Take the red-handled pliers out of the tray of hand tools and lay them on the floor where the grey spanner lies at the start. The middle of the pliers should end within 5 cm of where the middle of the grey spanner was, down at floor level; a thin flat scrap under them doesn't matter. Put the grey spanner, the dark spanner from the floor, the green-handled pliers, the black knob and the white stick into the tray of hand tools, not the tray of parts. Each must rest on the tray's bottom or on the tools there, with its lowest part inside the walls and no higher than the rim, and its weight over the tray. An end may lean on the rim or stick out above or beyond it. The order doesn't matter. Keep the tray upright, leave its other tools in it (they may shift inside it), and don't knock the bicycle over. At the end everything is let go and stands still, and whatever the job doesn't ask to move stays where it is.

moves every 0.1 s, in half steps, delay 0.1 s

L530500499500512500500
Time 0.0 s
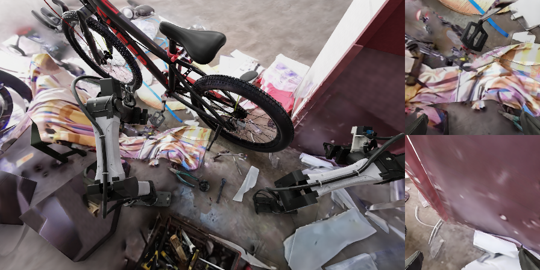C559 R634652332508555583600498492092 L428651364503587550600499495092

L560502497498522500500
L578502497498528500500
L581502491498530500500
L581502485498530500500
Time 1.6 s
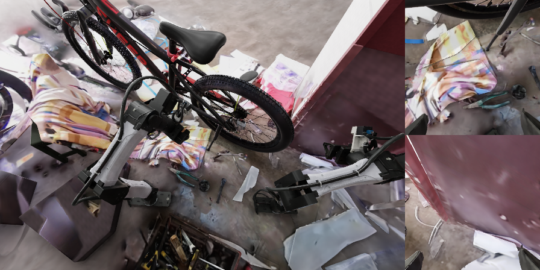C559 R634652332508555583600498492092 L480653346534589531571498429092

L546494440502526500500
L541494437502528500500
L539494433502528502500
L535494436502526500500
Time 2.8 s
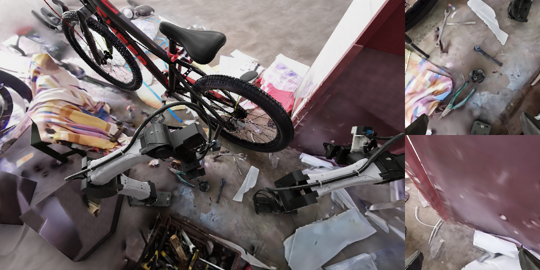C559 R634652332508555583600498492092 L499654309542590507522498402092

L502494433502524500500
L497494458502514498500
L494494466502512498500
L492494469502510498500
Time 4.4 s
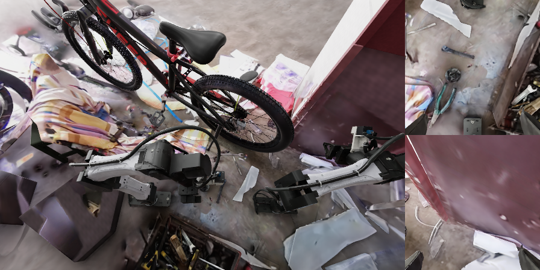C559 R634652332508555583600498492092 L500654290541591496497497400092

L494492503
L496494502
L498496502
hold
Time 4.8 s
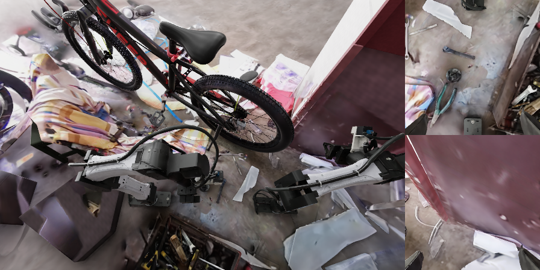C559 R634652332508555583600498492092 L499653290543590497497498400092

hold
hold
L503528510501506506500
L506558519501508510500
L511576527501512512500
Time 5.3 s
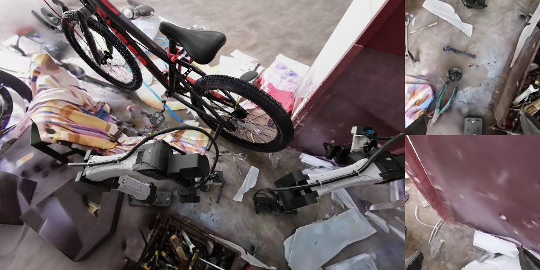C559 R634652332508555583600498492092 L499658292540592498497499400092

L508556519499512508500
L508554517499516508492
L510560519499518506492
L511576525497518510495
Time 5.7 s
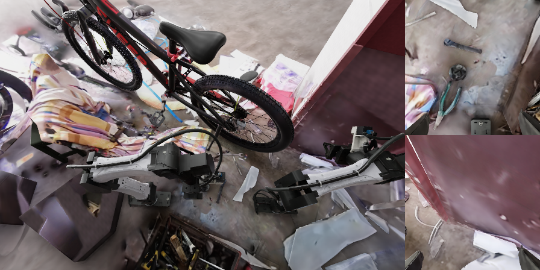C559 R634652332508555583600498492092 L500669296534594498494500400085

L508556517497516508500
L510558517497516508500
L514568519497516510500
L513584525498516514500
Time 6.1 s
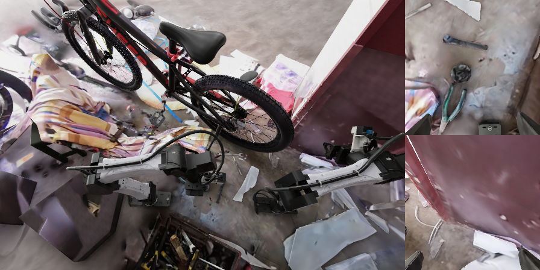C559 R634652332508555583600498492092 L501679300530595497489500401084

L510566517497514512500
L510564517497514510493
L512568519497516508493
L511584523497516512500
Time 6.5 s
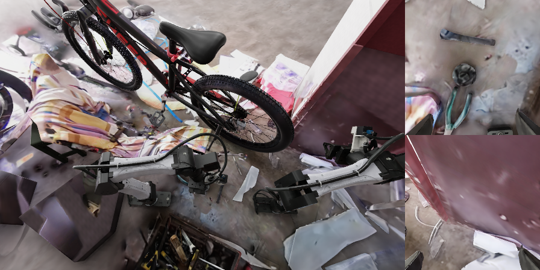C559 R634652332508555583600498492092 L503690304524597497484501401078

L506568517497514512500
L506564513497512508500
L508560513498510504500
L504562514497508506500
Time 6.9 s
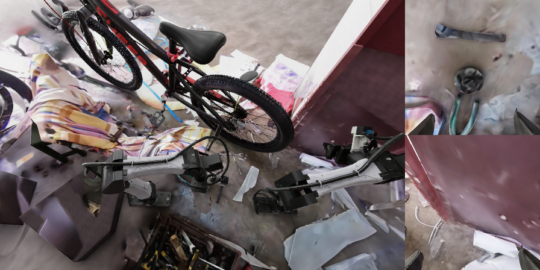C559 R634652332508555583600498492092 L504701306520598496479501402078

L501556512497506508500
L503546512497506506500
L503538510496506504500
L501526508
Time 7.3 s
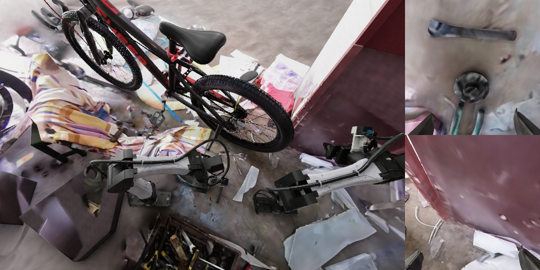C559 R634652332508555583600498492092 L504708308516599496476500403078

L501524506
L502524504
L500528504
L500528502
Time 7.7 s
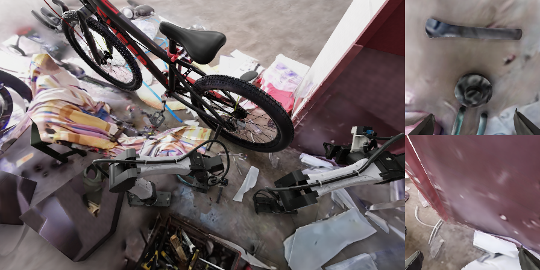C559 R634652332508555583600498492092 L504711308516599496475500403078

L500526502
L500524502
L500518502
L500514502
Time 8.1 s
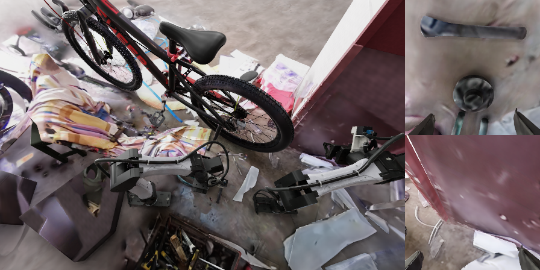C559 R634652332508555583600498492092 L504713308516599496475500403078

L502510504
L502510504
L502510504
L502508500
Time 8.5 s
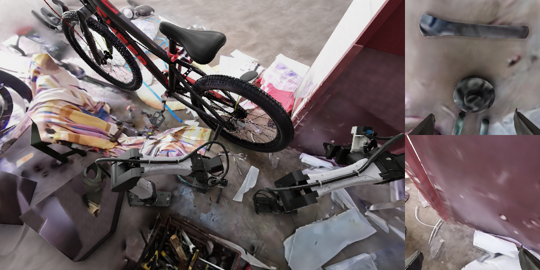C559 R634652332508555583600498492092 L504714309515599495475499403078

L502504498
hold
hold
hold
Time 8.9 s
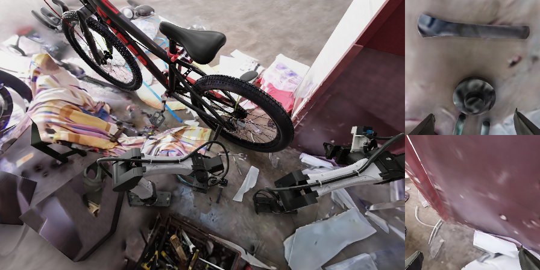C559 R634652332508555583600498492092 L504715308515599494475498403078

hold
hold
L496520496
L493534491
L488538487
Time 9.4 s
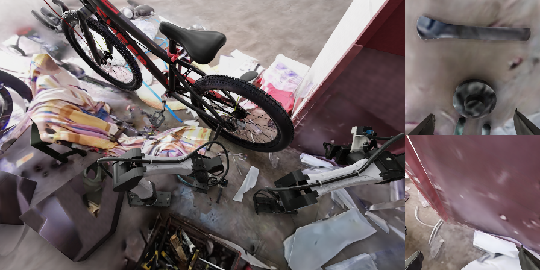C559 R634652332508555583600498492092 L504718308516598494475498403078

L493534491
L497528494
L499524494
L497520494
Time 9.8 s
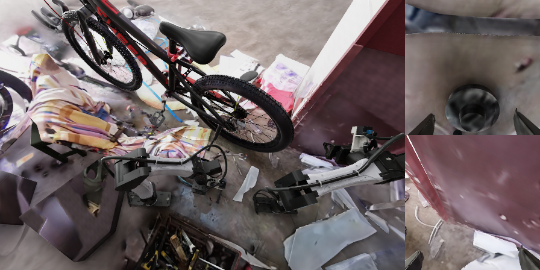C559 R634652332508555583600498492092 L503723308516599494475498403078

L499518494
L499512494
L499512494
L502512496
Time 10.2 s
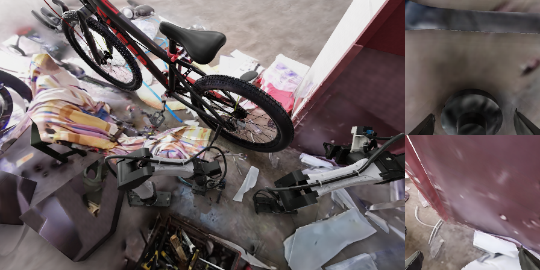C559 R634652332508555583600498492092 L503726308516599494475498403078

L499512494
L499508494
L499506494500498502460
L497508494500498504460
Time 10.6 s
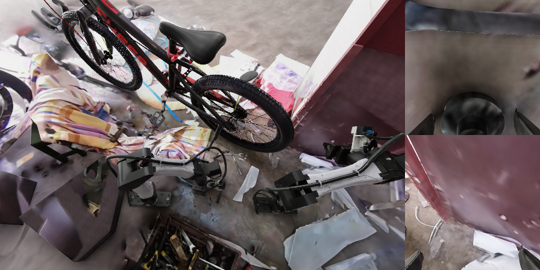C559 R634652332508555583600498492092 L504726308517598494475499403059

L495506493500498504460
L495506493500498504460
L495506493500498504460
L495506494
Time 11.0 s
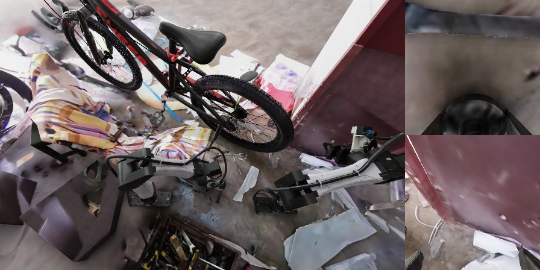C559 R634652332508555583600498492092 L504726308517598495476499403060

L495506494
L495506494
L495506494
L495506494
L495506494
L495506494
L495506494
L495506494
L495506494
L495506494
L495506494
L495506494
L495462494500504504490
L495416494500508504490
L505374493502512498490
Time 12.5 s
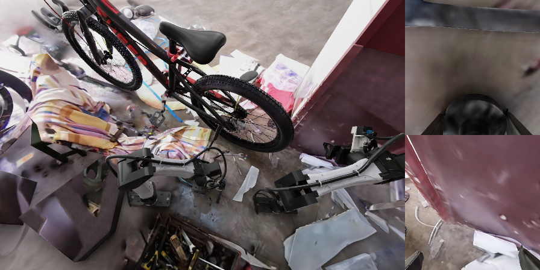C559 R634652332508555583600498492092 L499725306507599492476494403060

L534342496506514481490
L533346470505516477490
L515364442506518479490
L502400425504514483490
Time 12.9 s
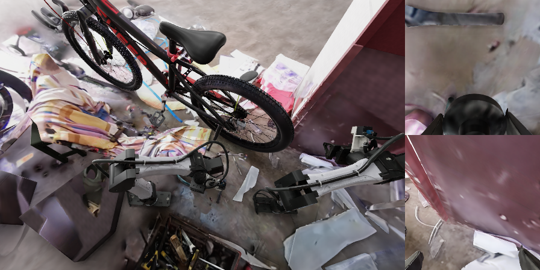C559 R634652332508555583600498492092 L499705301508599492467495406060

L498424426504508483490
L496440428502504486490
L492446428503500488490
L492448428503500488490
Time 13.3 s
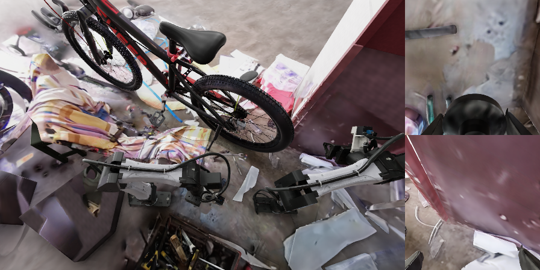C559 R634652332508555583600498492092 L496699287509599490459495409060

L492450428502498486490
L492452426502498486490
L489454425502496486490
L489456425500496486490
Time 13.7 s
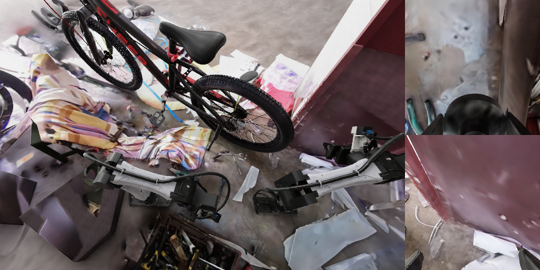C559 R634652332508555583600498492092 L492697273508599491454496412060

L490460427500496486490
L490462427501496488490
L491466424501496488490
L491470423499496490490
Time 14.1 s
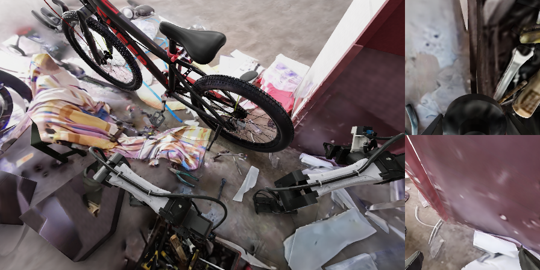C559 R634652332508555583600498492092 L487695259509599491450497414060

L491474423499496490490
L491474421499496490490
L493474418499498490490
L494476416497498488490
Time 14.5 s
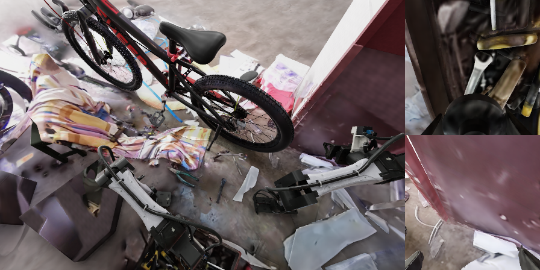C559 R634652332508555583600498492092 L482695246508599493447498416060

L496476416497498488490
L503474441495496489490
L511492456495496489490
L512508468494496487490
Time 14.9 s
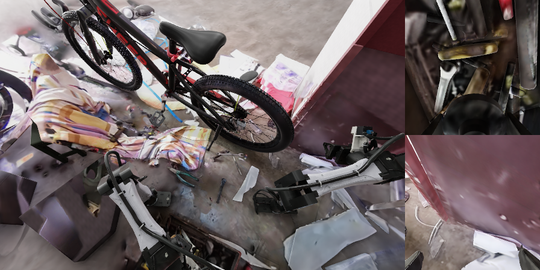C559 R634652332508555583600498492092 L480696236508599493445498416060

L509518471497498488490
L502524484501498494490
L501522490
L503516492501500494490
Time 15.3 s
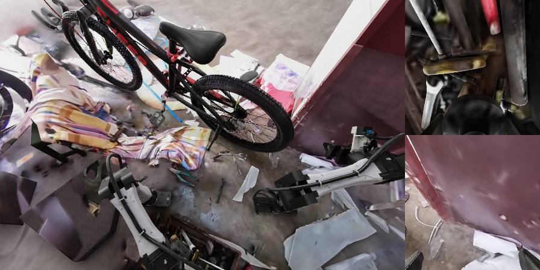C559 R634652332508555583600498492092 L480701231510599491445498416060

L504512496501500494490
L506510499501500494490
L506510501501500494490
L506510501501500494490
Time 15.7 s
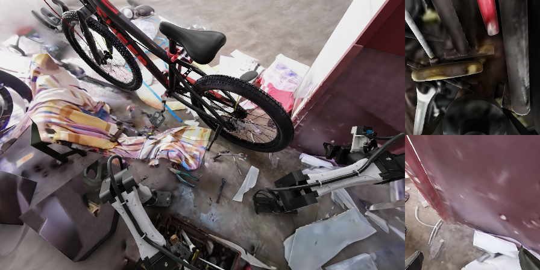C559 R634652332508555583600498492092 L479704230510599490445497416060

L506506501501498494490
L506504501501500494490
L506500501501500494516
L506500501501500494516
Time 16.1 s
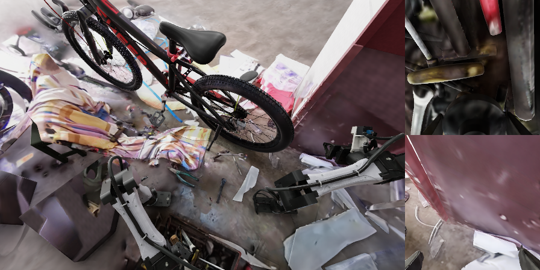C559 R634652332508555583600498492092 L479705230510599491445498416060

L506500501501500494514
L506496501501500494500
L508494499501500494500
L506494501501500494500
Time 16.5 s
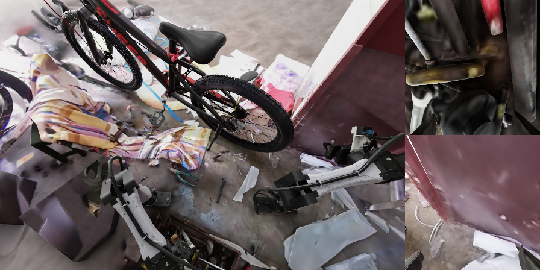C559 R634652332508555583600498492092 L479706231510599491445498416074

L506494499
L506494499
L504496500
L504496498
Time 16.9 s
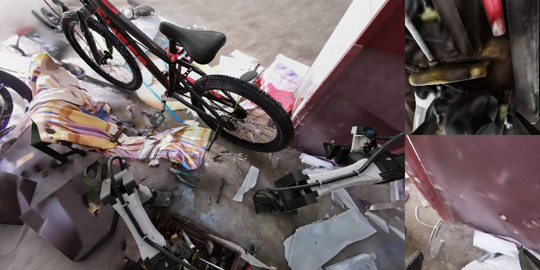C559 R634652332508555583600498492092 L480706231512599492445500416074

L502496498
L500496498
L500496498
L500496498
L500496498
L500496498
L500496498
L502496498
L502496498
L505452506498496496500
L508406515497492494500
L520404536495486489485
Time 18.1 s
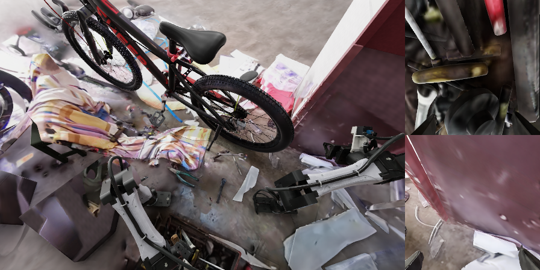C559 R634652332508555583600498492092 L479702232511599494446501416074

L534426552490482483485
L539458576496480484492
L535482591501480488485
L527502600505484491485
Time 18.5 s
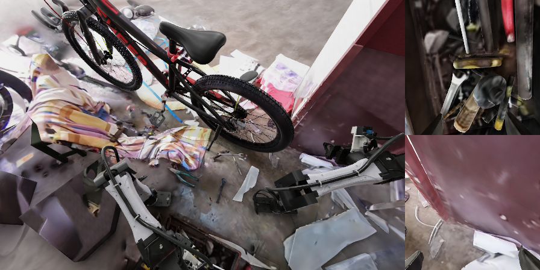C559 R634652332508555583600498492092 L485690240522597489455499410053

L526510600507486493492
L520510570507492495500
L520510566505494493485
L523512574505492493485
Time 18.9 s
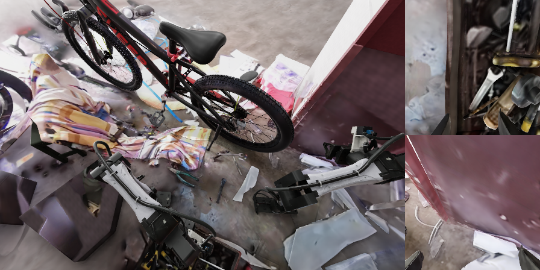C559 R634652332508555583600498492092 L489690253526596491463502407039

L525510592505488491492
L518508566505494493500
L516512567506496495492
L519518574506494495492
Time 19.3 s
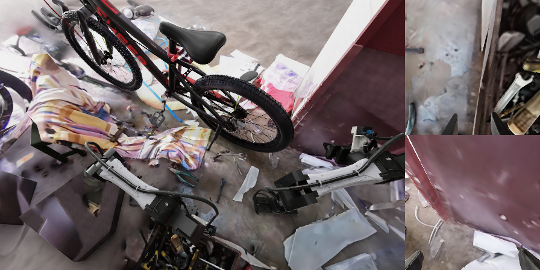C559 R634652332508555583600498492092 L493690264532594494471504404028

L518520589505490493500
L509516561506496497500
L507518560504496498500
L512524567504494496500
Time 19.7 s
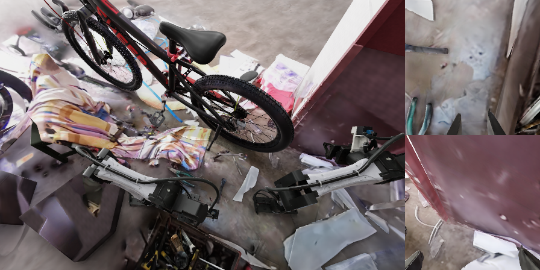C559 R634652332508555583600498492092 L497691276538593498479506402024

L514526583504490496500
L505522558
L506524556502498500500
L509526561502496496500
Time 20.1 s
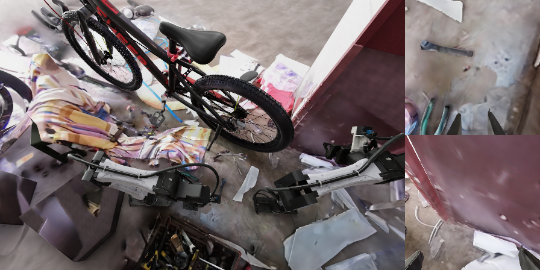C559 R634652332508555583600498492092 L501693288542591503488509401024

L511528577502490496500
L502524552
L504524552500498498500
L511528559500496496500
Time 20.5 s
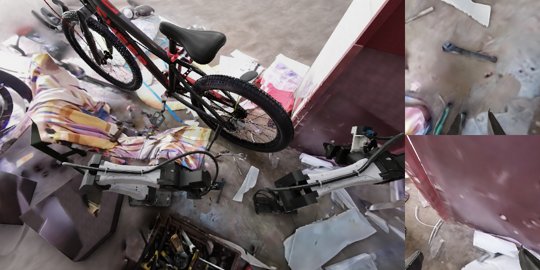C559 R634652332508555583600498492092 L504695299546588508496511401024

L510532573500492496500
L503532548
L503536548498496504500
L509536557498494500500
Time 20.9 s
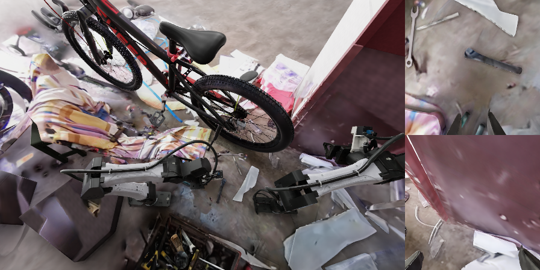C559 R634652332508555583600498492092 L507696310550585513504512401024

L512538573500490498500
L501536548
L503538548498496502500
L509536557498492500500
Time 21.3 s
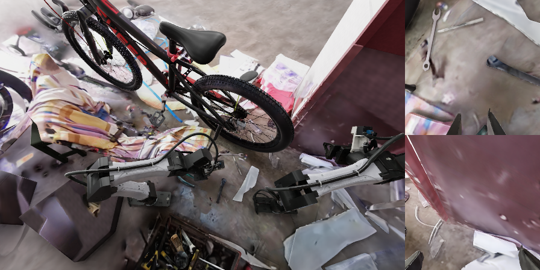C559 R634652332508555583600498492092 L511698321553583519513514402024

L510540573498488498500
L503536548496494502500
L505534548498494500500
L513532557500492496500
